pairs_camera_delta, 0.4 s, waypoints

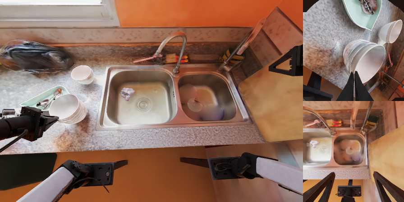R 396 -98 316, -4 -7 100, 100 -2 4, 92. L -387 70 442, 13 -4 99, 28 -96 -8, 3. Camera 748, 2 -44 -90

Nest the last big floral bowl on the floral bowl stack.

R: position x=+0 y=+0 z=+0 | L: position x=+0 y=-1 z=+1 rotation rx=+0.1 ry=-0.1 rz=+0.2 grip=+31
